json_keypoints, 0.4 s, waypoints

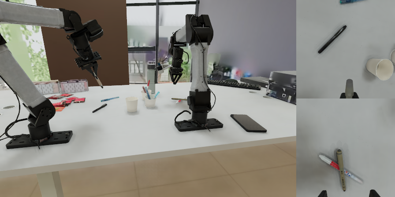R 346 -315 129, 9 6 -99, 99 -15 8, 49. L 206 130 209, 45 -18 -87, 23 -92 31, 8. Camera -580 22 329, 94 -18 -31, -18 -98 0
{"right": {"points": [335.5, -321.6, 248.2, 312.1, -309.3, 126.3, 379.7, -319.8, 131.5]}, "left": {"points": [151.5, 151.2, 313.4, 209.1, 116.6, 213.0, 202.5, 142.5, 204.2]}}

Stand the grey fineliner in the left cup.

{"right": {"points": [338.8, -329.1, 242.6, 308.8, -327.0, 122.7, 368.3, -331.5, 122.6]}, "left": {"points": [151.4, 151.2, 313.3, 208.0, 120.4, 211.5, 203.3, 138.8, 205.3]}}
